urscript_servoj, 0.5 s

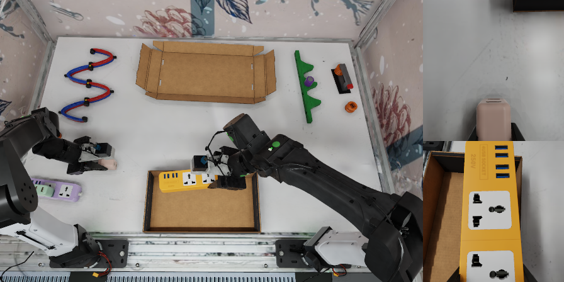R joints 43 85 57 -37 -29 -46, 187 -21 121, -7 62 -78, 100 9 -2, 48. L joints 20 102 55 -56 33 114, 251 296 31, -1 -57 -82, -100 1 0, 26. Camera -12 -4 847, 38 -2 -92, 0 -100 2
servoj([0.7516, 1.4757, 0.9980, -0.6444, -0.5108, -0.8045]) # right
rq_move(122) # right
servoj([0.3515, 1.7781, 0.9623, -0.9774, 0.5704, 1.9928]) # left
rq_move(183) # left

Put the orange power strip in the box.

servoj([0.9308, 1.3451, 0.8035, -0.4221, -0.4287, -0.6530]) # right
rq_move(242) # right
servoj([0.3515, 1.7781, 0.9624, -0.9764, 0.5706, 1.9928]) # left
rq_move(255) # left
